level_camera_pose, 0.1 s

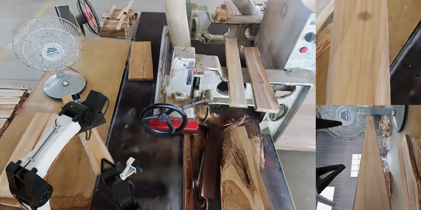R -212 813 452, -53 -1 85, 0 100 1, 22. L -302 744 599, -34 77 53, 86 3 52, 95. Camera 1019, 0 73 69, 100 0 0
R447703363447499585500600501022 L424686400466577553586503552095

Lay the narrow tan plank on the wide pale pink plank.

R447699363448492585496600507000 L422692401466577553586502551095
